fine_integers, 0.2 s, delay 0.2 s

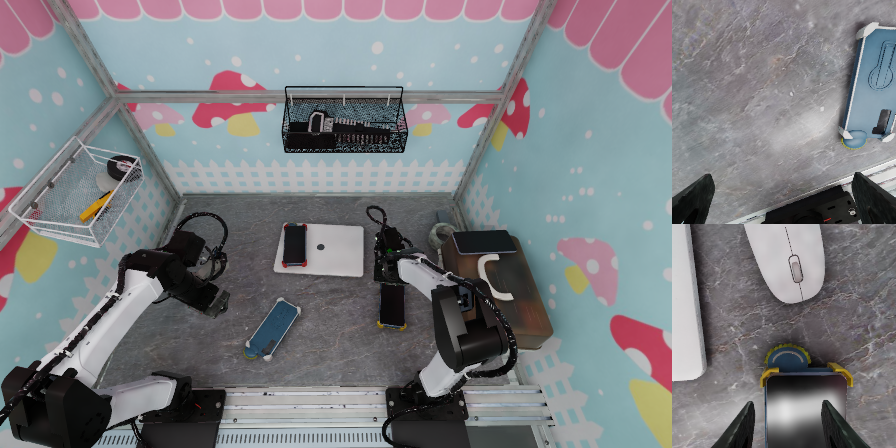R 346 -247 60, 37 -7 -93, -12 -99 3, 49. L 219 256 157, 14 -7 -99, -42 -91 1, 100. Camera -115 -71 896, 63 -1 -78, -1 -100 1
34603,-24677,6031,30287,-1814,5848,4907,21878,25592,15731,30173,-6714,2429,9961

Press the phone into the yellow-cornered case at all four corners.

34086,-24542,4987,31335,-2272,-26,2027,21867,25588,15705,30170,-6713,2418,9950
